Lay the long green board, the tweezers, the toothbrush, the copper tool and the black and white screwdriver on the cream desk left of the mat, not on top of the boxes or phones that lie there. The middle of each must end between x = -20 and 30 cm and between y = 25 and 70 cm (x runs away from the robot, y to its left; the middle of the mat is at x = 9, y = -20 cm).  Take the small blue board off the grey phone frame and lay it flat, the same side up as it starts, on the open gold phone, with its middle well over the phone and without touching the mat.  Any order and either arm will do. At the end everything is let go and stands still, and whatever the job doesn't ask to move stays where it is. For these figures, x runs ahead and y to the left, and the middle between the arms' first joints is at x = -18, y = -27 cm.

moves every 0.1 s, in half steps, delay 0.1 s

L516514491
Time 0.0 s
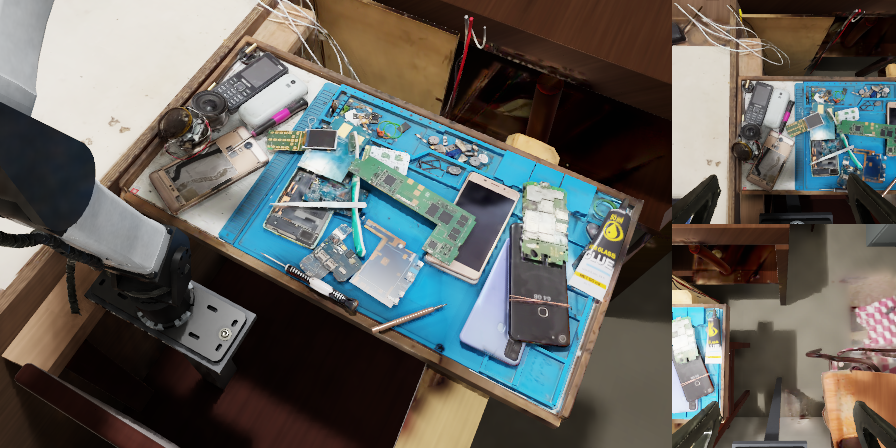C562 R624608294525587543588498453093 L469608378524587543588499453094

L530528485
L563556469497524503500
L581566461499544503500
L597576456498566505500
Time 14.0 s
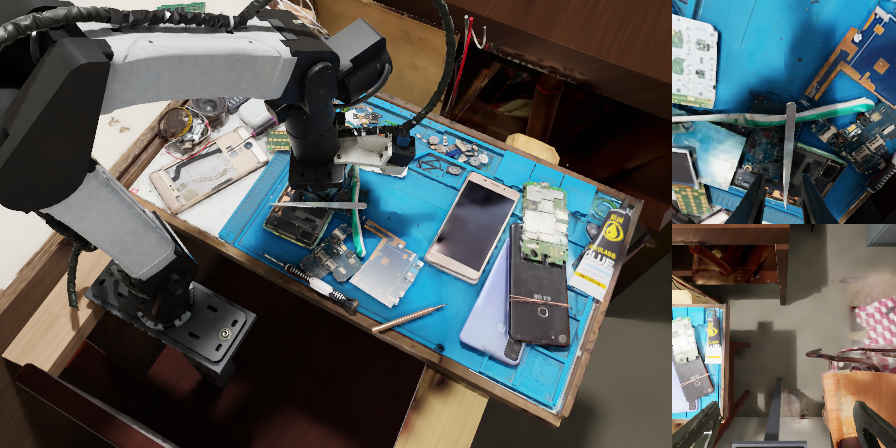C562 R624608294525587543588498453093 L496670349516599501496502400028

L513496490498500494500
L510496489496500495500
L510496487496500495500
L508496488
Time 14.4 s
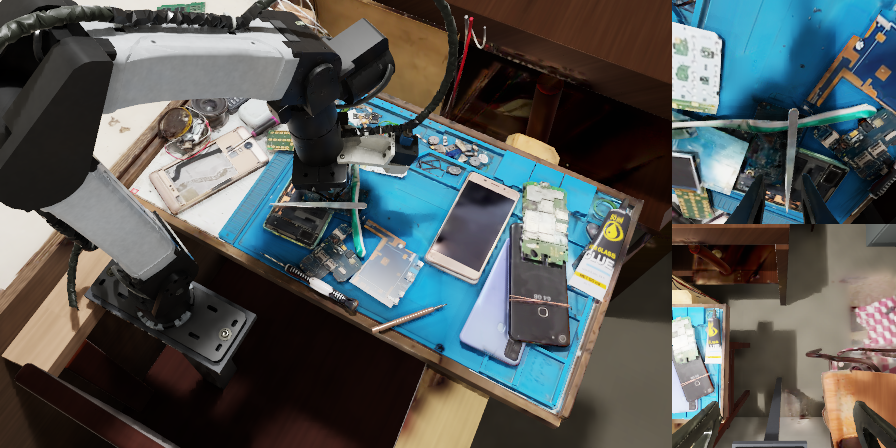C562 R624608294525587543588498453093 L497670349518598502496503400028

L507496491
L502498495
hold
hold
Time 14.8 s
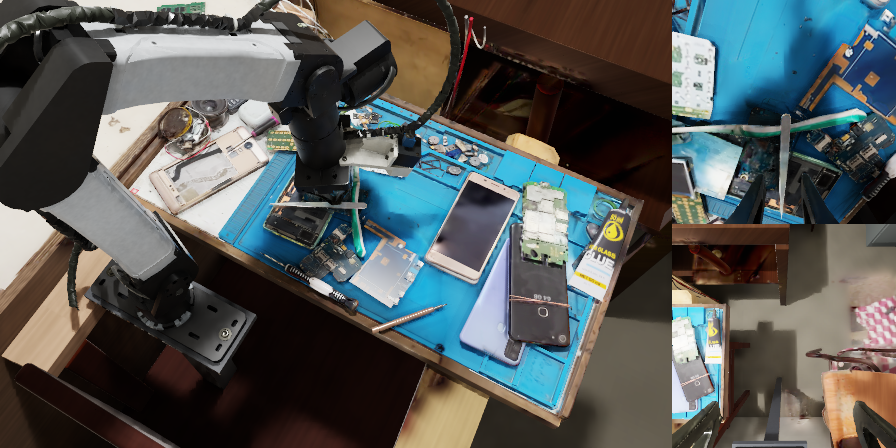C562 R624608294525587543588498453093 L498670348519598500496501400028

hold
hold
hold
hold
hold
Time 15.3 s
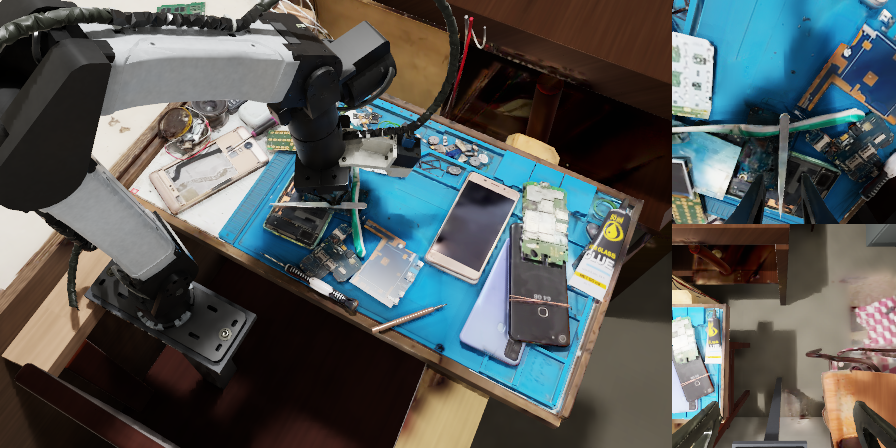C562 R624608294525587543588498453093 L498670348519598500496501400028

hold
hold
L500512500500504500500
L502526499500506500500
L501540497500508500500
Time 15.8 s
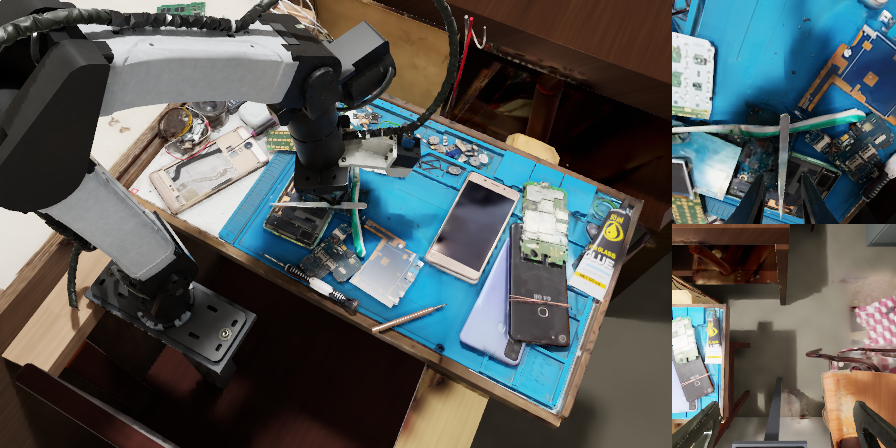C562 R624608294525587543588498453093 L498671347519598500496501400028

L502546499500510500500
L505544502500510500500
L508536503500508500500
L509526505
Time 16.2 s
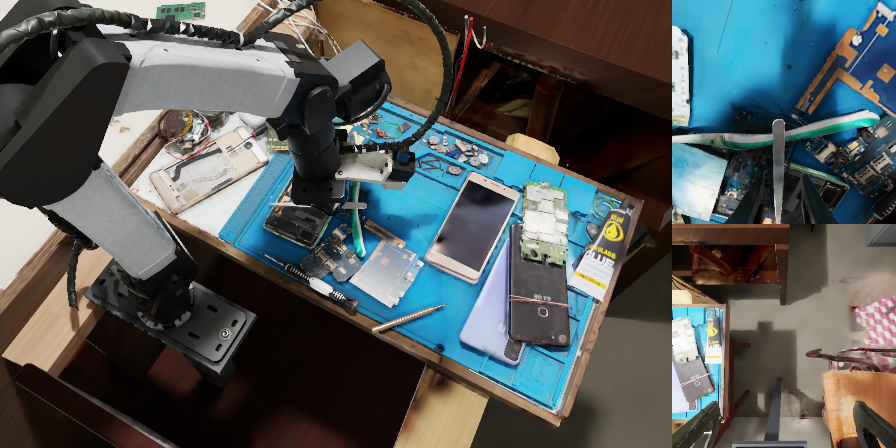C562 R624608294525587543588498453093 L497676347519598500494501400028

L506518504
L503514501
L502512499
L499512498
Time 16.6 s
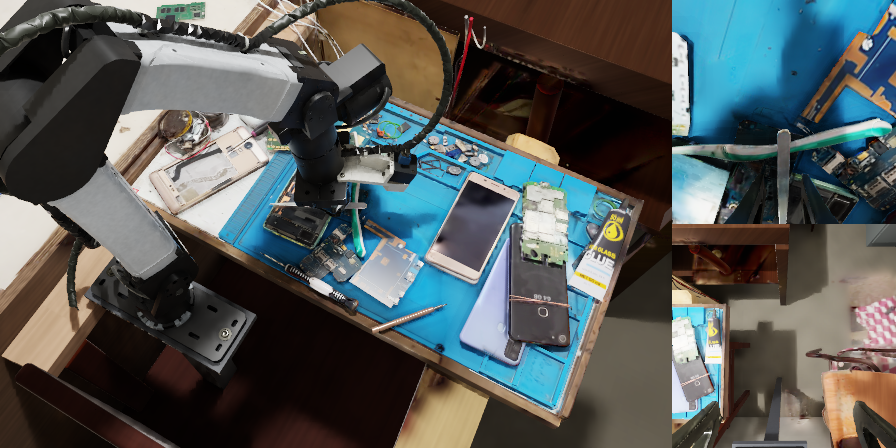C562 R624608294525587543588498453093 L498678348521598501494502400028

L499510498
L498510496497504503500
L498508496
L499504498
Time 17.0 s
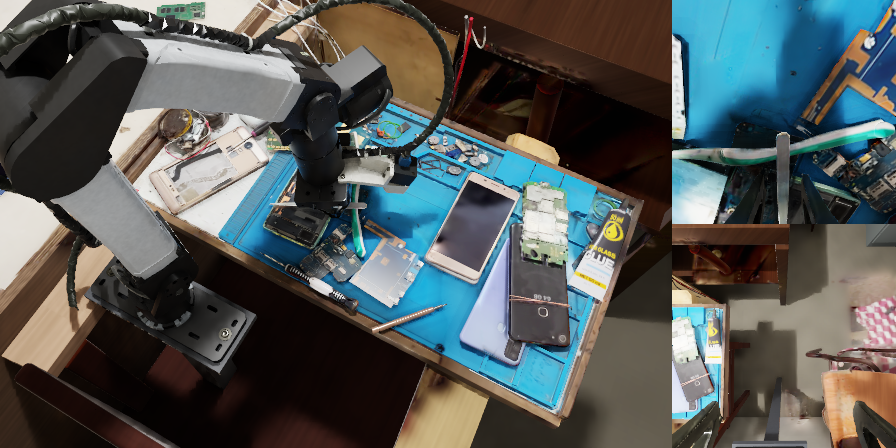C562 R624608294525587543588498453093 L498679347520598500493501400028

hold
L499502498498500501477
L499502498498500501477
L497502497499500503490
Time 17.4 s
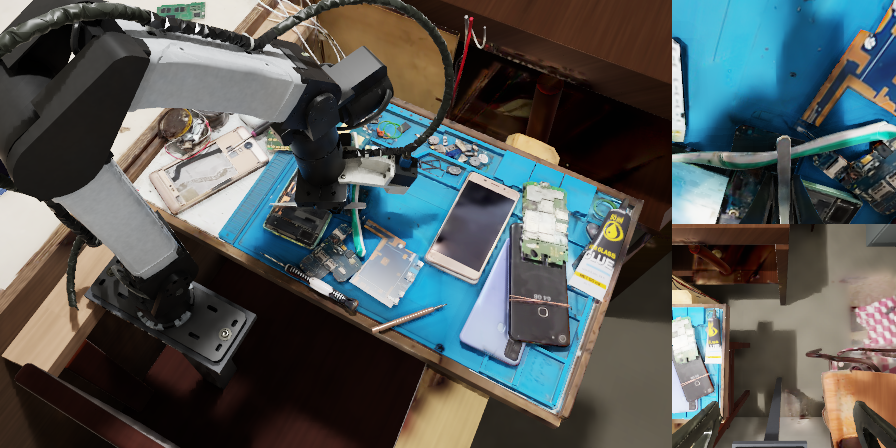C562 R624608294525587543588498453093 L498679348520598500492502400012

L497502497
L497502497
L497502497
L497502497
L497502497
L497502497
L497502497
L497502497
L497502497
L497502497
L497502497
L496482500
L494462501
L473426514499490503500
L458392529502480499500
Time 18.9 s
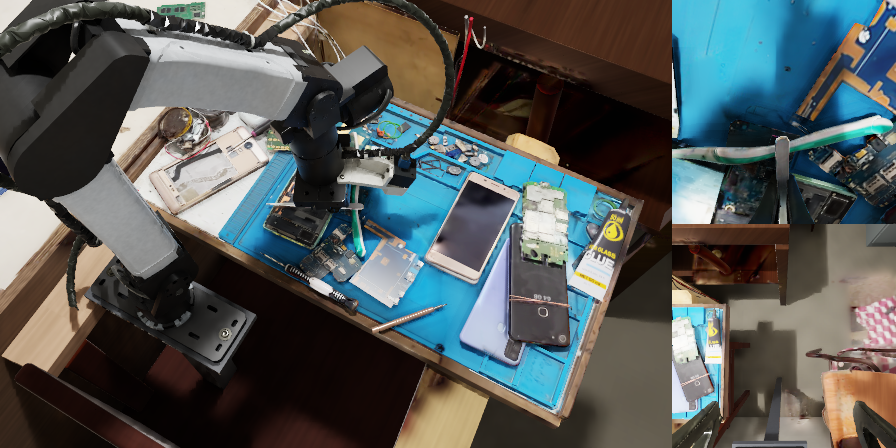C562 R624608294525587543588498453093 L497678347517598498492499400008

L417390555506462498500
L379408567505450502500
L349450569499442507500
L342474568498440510500
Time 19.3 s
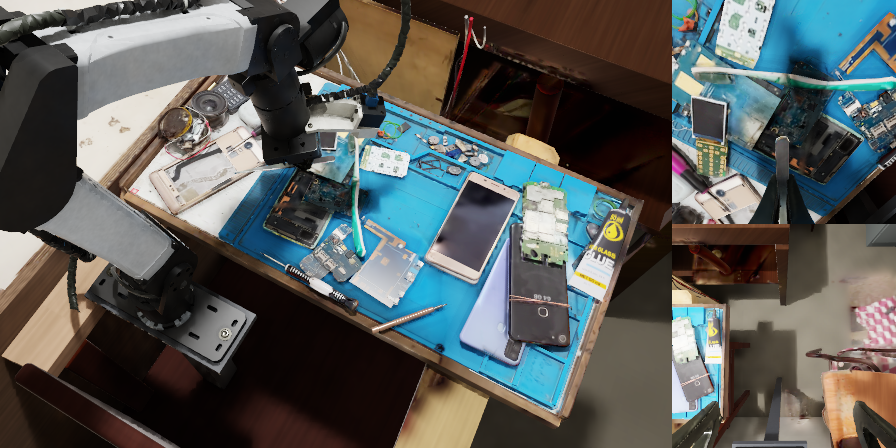C562 R624608294525587543588498453093 L484664357519598504515501401008

L346482573499440509500
L349480580503438507500
L349482585502436510500
L348484587502434510500
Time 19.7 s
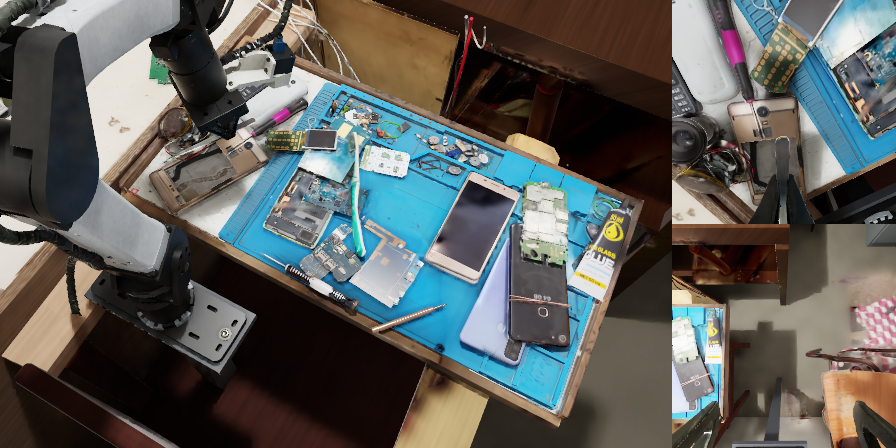C562 R624608294525587543588498453093 L459663368513599506552498415008

L348486587500432511500
L345484586500430511500
L344484587500428511500
L342484583498426512500
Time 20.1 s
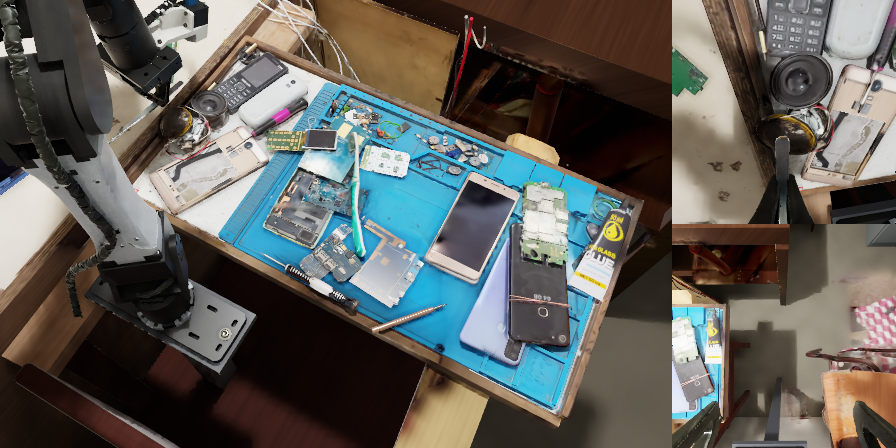C562 R624608294525587543588498453093 L435663382508599507580498440008

L343484581498424510500
L343486576495424509500
L349496569494428507500
L355506563492432506500
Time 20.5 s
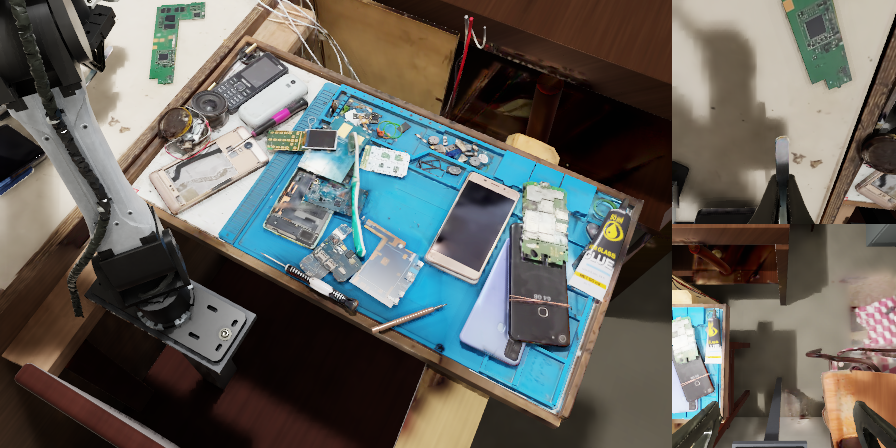C562 R624608294525587543588498453093 L410664398502600507596499473008

L385530545491442504500
L407548531491450504500
L442558512493464503500
L459558505495476504500
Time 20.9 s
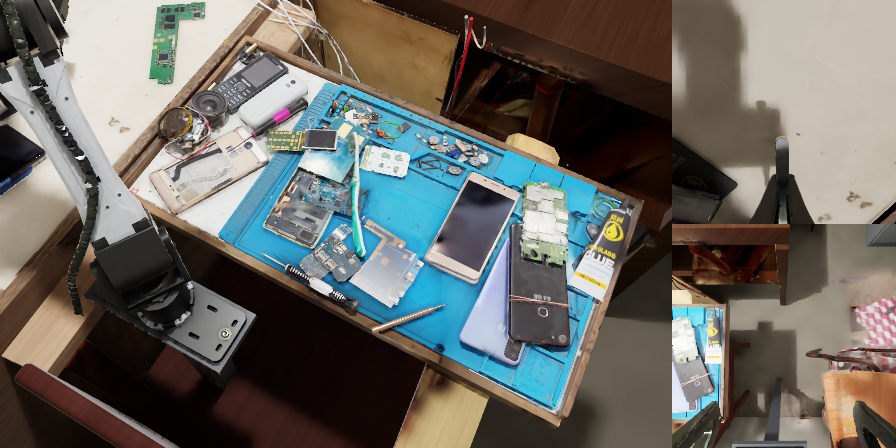C562 R624608294525587543588498453093 L392672407501600503600499499008

L469540505501484506500
L473530507504488509500
L476520504503490507500
L478514501503492507500
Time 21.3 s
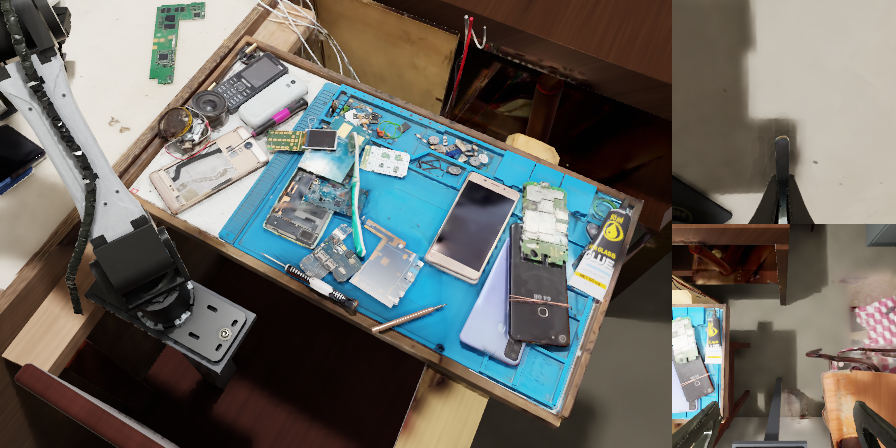C562 R624608294525587543588498453093 L391679407502600501600498505008

L480508500501494506517
L481502497501494506517
L480498498501494506512
L480498498501494506500
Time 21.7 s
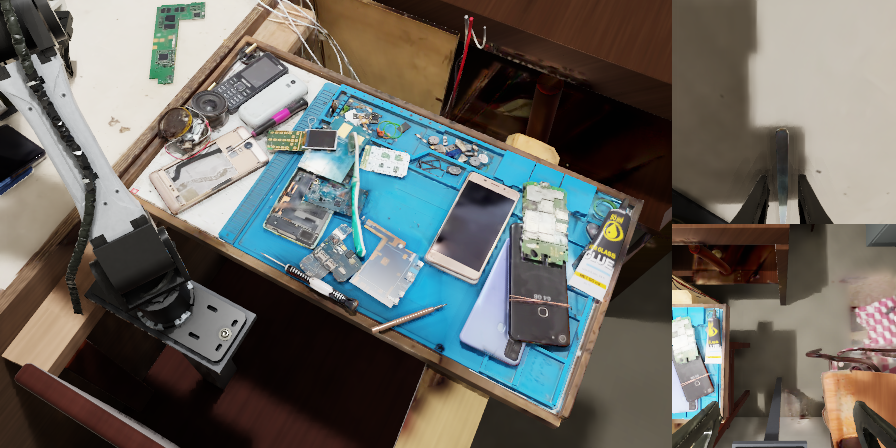C562 R624608294525587543588498453093 L391680407502600502600498505024

L481498497501494506500
L484498498501494506500
L488498498502496504500
L494498501
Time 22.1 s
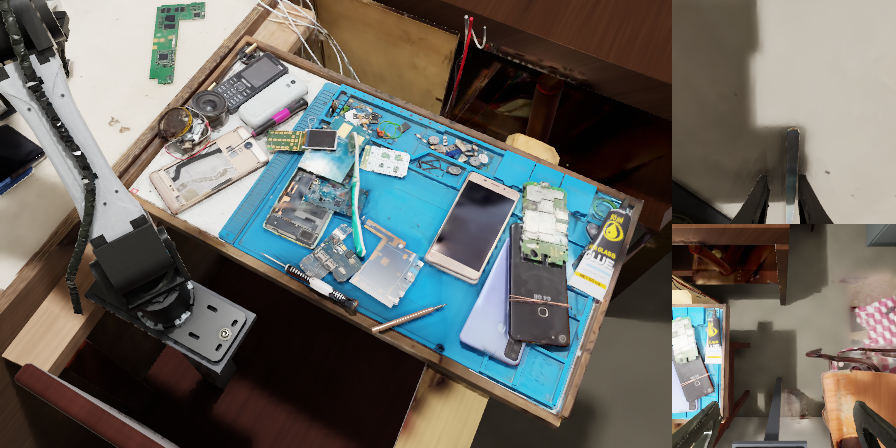C562 R624608294525587543588498453093 L389680407500600502600500507024

hold
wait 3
L504478498
L506456498
L529418487
